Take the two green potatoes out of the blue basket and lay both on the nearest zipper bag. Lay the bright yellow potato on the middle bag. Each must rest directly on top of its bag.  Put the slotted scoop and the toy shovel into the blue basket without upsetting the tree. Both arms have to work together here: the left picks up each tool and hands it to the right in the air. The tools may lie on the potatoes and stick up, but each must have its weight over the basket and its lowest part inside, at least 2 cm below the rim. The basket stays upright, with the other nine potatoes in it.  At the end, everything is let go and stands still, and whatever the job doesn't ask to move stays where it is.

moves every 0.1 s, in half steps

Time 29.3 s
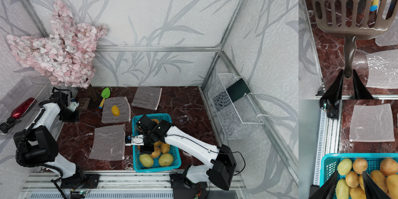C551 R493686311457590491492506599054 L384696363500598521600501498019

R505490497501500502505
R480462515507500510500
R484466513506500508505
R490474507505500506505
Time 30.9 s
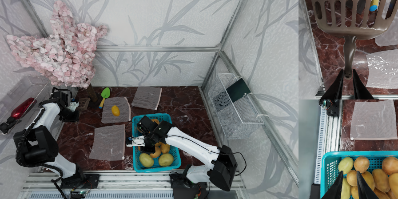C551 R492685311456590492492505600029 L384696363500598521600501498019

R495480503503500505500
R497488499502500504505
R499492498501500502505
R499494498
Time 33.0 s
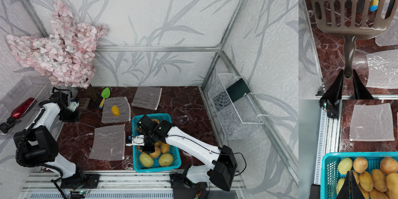C551 R492684312455589493492504600009 L384696363500598521600501498019

R529538487501500502540
R544562480501500502540
R548574480502500504539
R529552490505498504530
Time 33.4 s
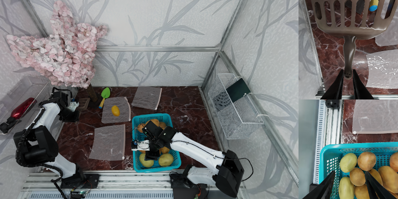C551 R500694308457590492493506600072 L384696363500598521600501498019

R519552493505496506511
R515556494506496508500
R515552494505498506500
R503558496504498507500
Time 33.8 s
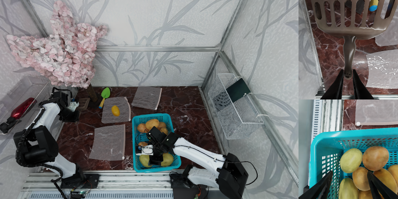C551 R504702306457590493493505600077 L384696363500598521600501498019

R484556504506496508500
R481560503504496507500
R481558503503498505500
R481548503503498505500
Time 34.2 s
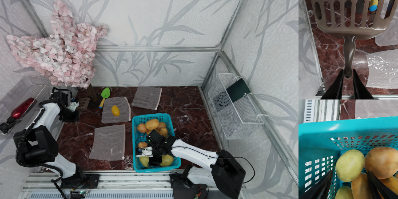C551 R502711306456590493493504600077 L384696363500598521600501498019

R480542501503498505500
R485534501
R488532499
R494530496
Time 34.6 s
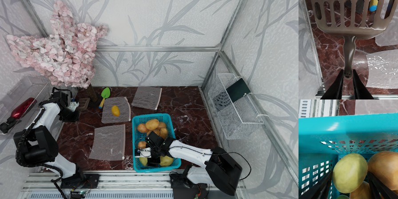C551 R500714307454589494492502600077 L384696363500598521600501498019

R495532496
R497532495
R500534496
R502534495
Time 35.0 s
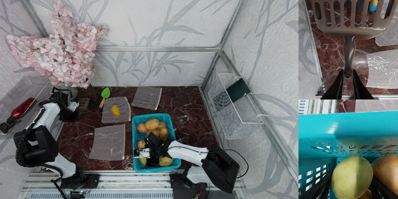C551 R498717307453588494491502600077 L384696363500598521600501498019

R506528495
R510524493
R512522492
R512522492497502495500
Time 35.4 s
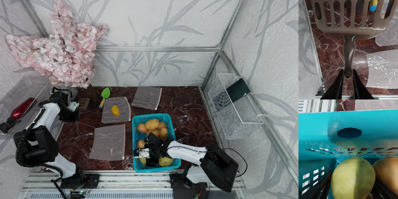C551 R498717307452588495491501600078 L384696363500598521600501498019

R512522492497502495500
R512522492497502495500
R513522491497502495500
R513522491497502495500
R513522491497502495500
R513522491497502495500
R513522491496502493500
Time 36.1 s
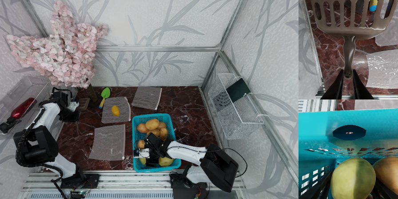C551 R497717308452587495492501600078 L384696363500598521600501498019

R513520491496502493500
R513520491496502493500
R513520491496502493500
R513520491496502493500
R513520495496516493500
R513520500496530493500
R513520504495542494500
R517518507494550492500
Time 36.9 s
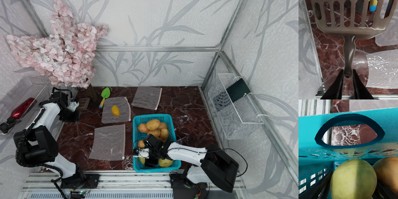C551 R497718308451587500502501600078 L384696363500598521600501498019

R519518511494556492500
R520518512493558490500
R522516511491560491500
R524516512491560491500
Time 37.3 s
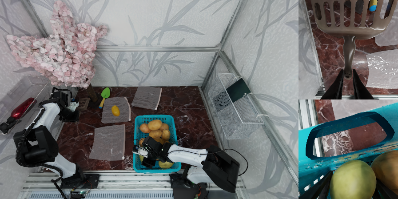C551 R496718310453587510526503597078 L384696363500598521600501498019

R526516507492544493500
R522514504495530494500
R521512498495516494500
R520512494496510493500
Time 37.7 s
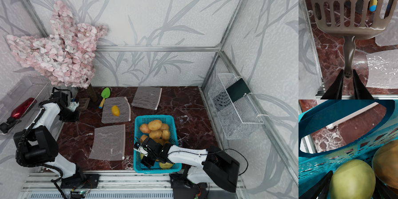C551 R497719312454588515539504592078 L384696363500598521600501498019

R519514493496506493495
R518512491496504493495
R518512491497504495490
R518512491497502495490
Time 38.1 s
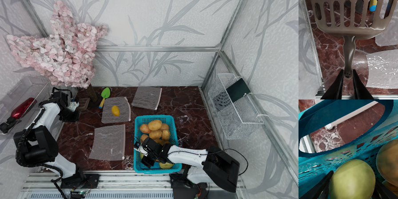C551 R497719312455588516540504591074 L384696363500598521600501498019

R520512490496502493490
R519514488496502493490
R519514488496502493495
R519514488496502493495
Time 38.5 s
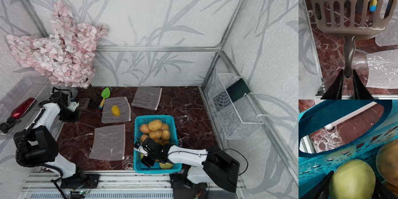C551 R497719312455588516541504591073 L384696363500598521600501498019

R521480489496502493495
R526450489497500495505
R524408490
R513374498
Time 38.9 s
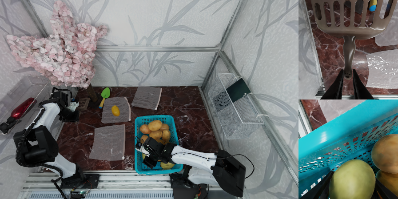C551 R500712310457589515541505591073 L384696363500598521600501498019

R504354503
R507354501
R489370510
R471380522497498495500
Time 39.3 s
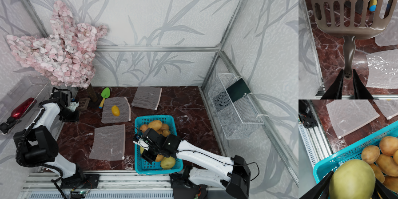C551 R497689312456588516541504591073 L384696363500598521600501498019

R448422535
R439458543
R434482547
R451482536
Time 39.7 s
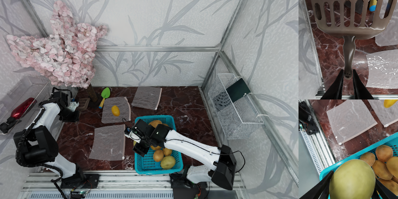C551 R488684317461591513541505591073 L384696363500598521600501498019

R443476543504498507500
R433474548505498511500
R416476559505498511500
R433480548505498511500
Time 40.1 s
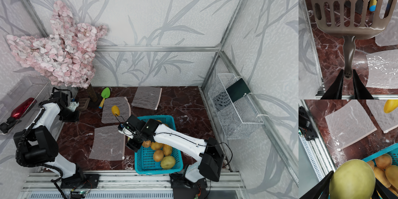C551 R480685322462592512542505591073 L384696363500598521600501498019

R431478549506498512500
R426474554508498512500
R409472564509498513500
R430478552508498512500
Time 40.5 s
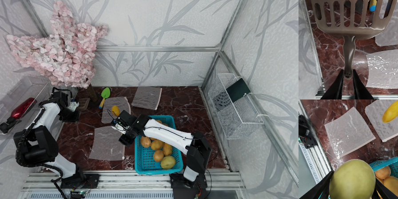C551 R470685328461591512542505591073 L384696363500598521600501498019

R435482549507498510500
R428480553507498510500
R413478563507498510500
R436484551505498509500
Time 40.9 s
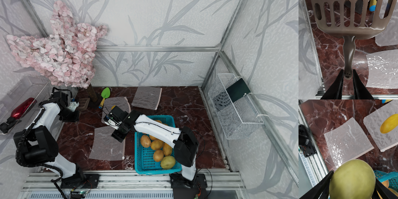C551 R459684335459590513541505591073 L384696363500598521600501498019

R443490547503498505500
R441488548503498505500
R422486558505498506500
R442492545503498505500
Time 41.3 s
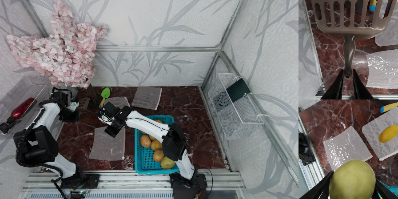C551 R449684341458590514542505591073 L384696363500598521600501498019

R451512541
R453526540
R440534549
R449554544
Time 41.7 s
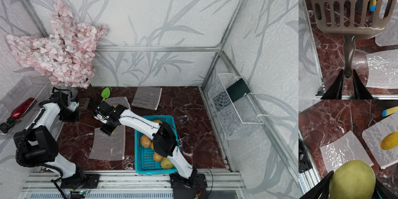C551 R441690346460590513542505591073 L384696363500598521600501498019

R465568536
R471570531505498506500
R474546529506498508500
R473550530507498510500
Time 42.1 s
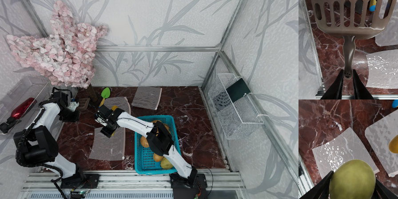C551 R439701347462592512542506591073 L384696363500598521600501498019

R474552529507498510500
R478556527507498510500
R478554527506498508500
R480534526506498508500
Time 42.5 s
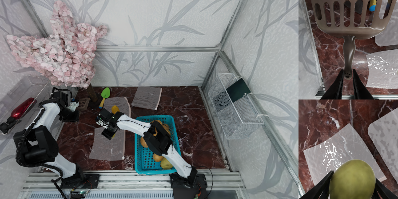C551 R438710348461591512542506591073 L384696363500598521600501498019

R480524526507498510500
R483520524507498510500
R487524522506498508500
R489522522505498506500
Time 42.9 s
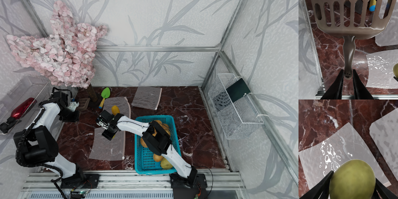C551 R437714348460591513542505591073 L384696363500598521600501498019

R489522522505498506500
R489522522505498506500
R490524521505498506500
R490522521505498506500
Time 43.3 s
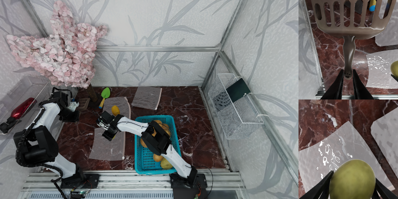C551 R437716349460591513542505591073 L384696363500598521600501498019

R490516521505498506500
R490510521505498506500
R490506521505498504500
R492506520505498504500
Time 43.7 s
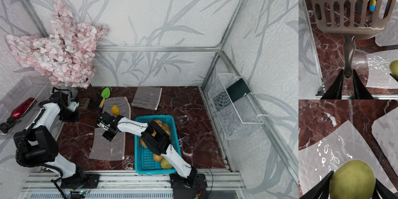C551 R437717349460590513542505591073 L384696363500598521600501498019

R492504520503498505500
R492504520505498504500
R492502520505498504500
R491502518505498504500
R492502520505498504500
R491502518505498504500
R492502520505498504500
R492502520505498504500
R491502518505498504500
R491502518505498504521
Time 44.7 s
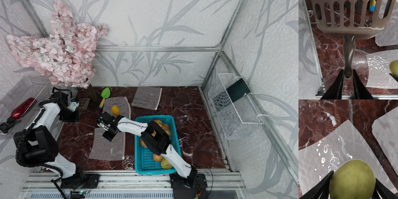C551 R437718349460591513542505591077 L384696363500598521600501498019

R491502518505498504521
R491502518505498504513
R492502520505498504500
R491502518505498504500
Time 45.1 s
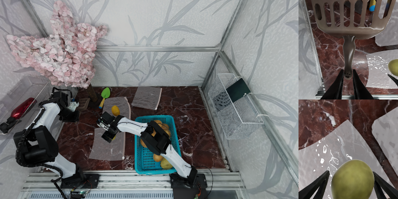C551 R437718349460591513542505591093 L384696363500598521600501498019

R492498515503498505500
R498454510503498505500
R507414505
R518372504503498501500
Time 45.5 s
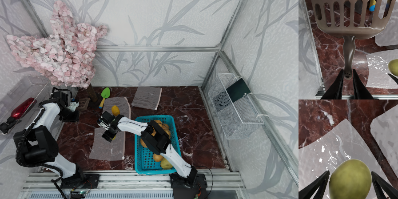C551 R438717350461591513542505591093 L384696363500598521600501498019

R524336503502496499500
R520350503
R549354500503496496500
R580370495498498487500
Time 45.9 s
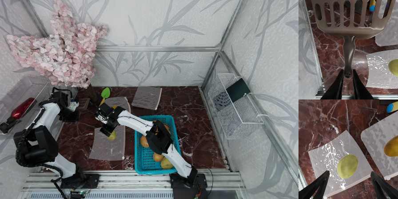C551 R440700351462591513541504591093 L384696363500598521600501498019

R601402495495498482495
R610424500498498483495
R617446496498496483495
R588462493498496487500
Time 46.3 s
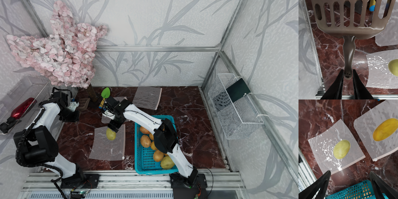C551 R455692353470595511542503590087 L384696363500598521600501498019

R583470496498496487493
R584474497499494489494
R599474496499496485500
R580468499502496490500
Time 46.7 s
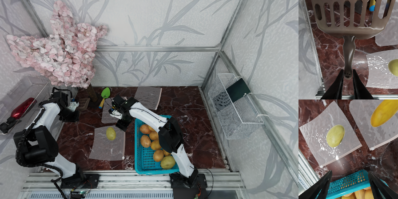C551 R467693353477597507543503590081 L384696363500598521600501498019

R579462500503496492495
R584468497502494490495
R599474496500494487500
R580472499502496490500
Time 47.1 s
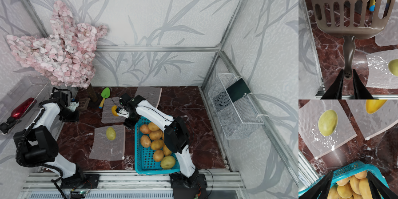C551 R477692354482598506542503591076 L384696363500598521600501498019

R580480499501496488495
R581488496501494488495
R589496495498494487500
R572518497500496491500
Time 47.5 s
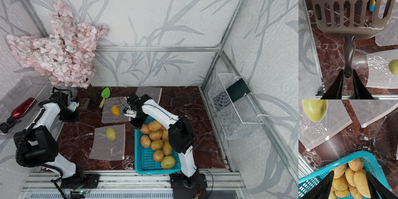C551 R490695355489599503543502590072 L384696363500598521600501498019

R546534499504496494500
R520526499505494497500
R499524512507494501500
R488520520509494504500
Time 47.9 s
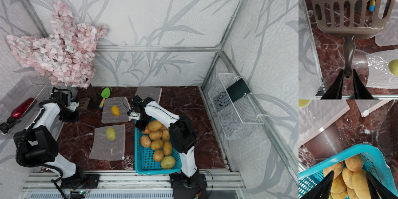C551 R494701355491600503542501591072 L384696363500598521600501498019

R489522514506496504500
R488522515
R484514517
R481506519
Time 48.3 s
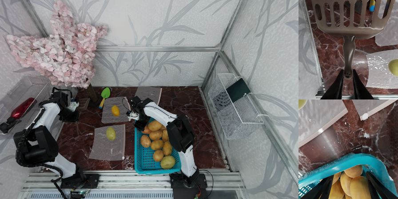C551 R492705357490599503542501591072 L384696363500598521600501498019

R482496518
R484492517
R485494514
R483494515
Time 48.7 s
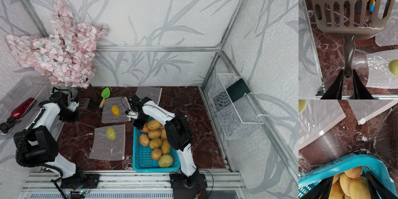C551 R490705359490599504542501591072 L384696363500598521600501498019

R482496518
R483496515
R486496512
R490496507
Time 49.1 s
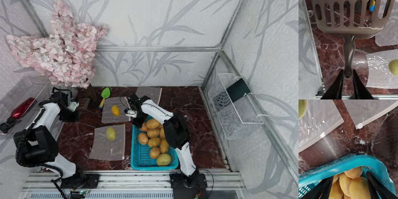C551 R489704362490599504542500591072 L384696363500598521600501498019

R493496504
R495498503
R495498503
R495498503
R495498503
R495498503
R495498503
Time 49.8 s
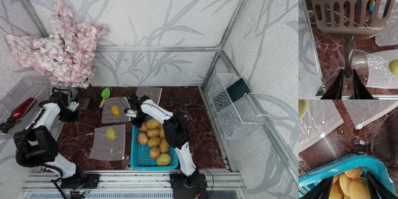C551 R488704362490599504542500591072 L384696363500598521600501498019

R496498500
R496498500
hold
R497498499
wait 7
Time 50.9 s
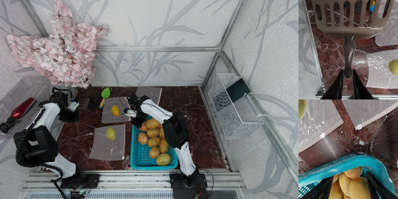C551 R488704362490599504541500591072 L384696363500598521600501498019

R509460486499486498500
R520420474496474497500
R537416450496468497500
R555430427494466496500
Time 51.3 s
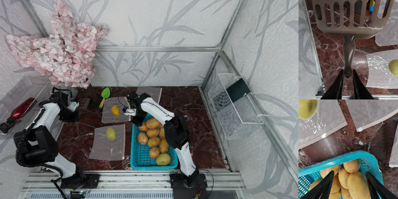C551 R488699362490599505533499594072 L384696363500598521600501498019

R566446414491470496500
R567464407491470496500
R563480409492472497500
R562490410492472497500
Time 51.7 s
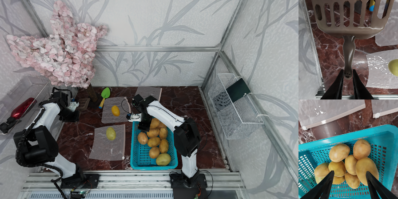C551 R499694348494600500518501598072 L384696363500598521600501498019

R556490413494474501500
R554488416495474503500
R552490417495474503500
R552490417495474503500
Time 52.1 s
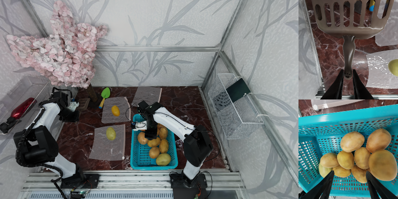C551 R506694338495600497506503600072 L384696363500598521600501498019

R554494416495474503500
R554496416494474501500
R555498415494474501500
R556500413494474501500
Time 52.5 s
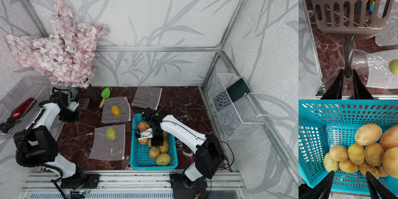C551 R514694326495600497492503600072 L384696363500598521600501498019

R555504415493476499500
R543500435493482499500
R537506445493484499500
R534514449490486498500
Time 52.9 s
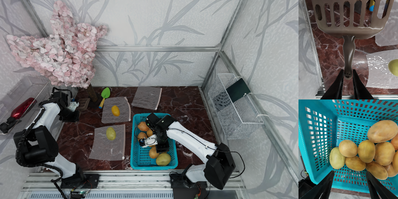C551 R518694319495600497483502598072 L384696363500598521600501498019

R535518446490488498500
R530514453493490499500
R524510459493492499500
R522508464494494501500
